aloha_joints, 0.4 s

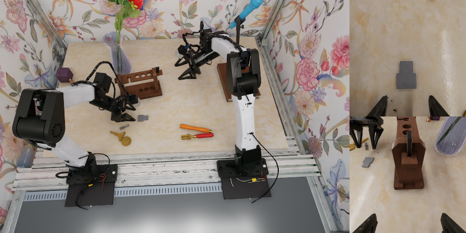R joints 10 135 112 -64 -60 -85, 432 -69 116, -13 85 -51, 99 15 -1, 77. L joints -11 94 47 -35 39 75, 251 148 48, 0 -64 -77, -100 -2 1, 53. Camera -191 -34 829, 47 -1 -88, -4 -100 -1
[-0.195, 1.637, 0.817, -0.613, 0.682, 1.309, 0.57, 0.183, 2.360, 1.955, -1.111, -1.048, -1.485, 0.82]

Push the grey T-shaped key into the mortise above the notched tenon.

[-0.216, 1.662, 0.797, -0.544, 0.673, 1.276, 0.58, 0.183, 2.360, 1.955, -1.111, -1.048, -1.485, 0.83]
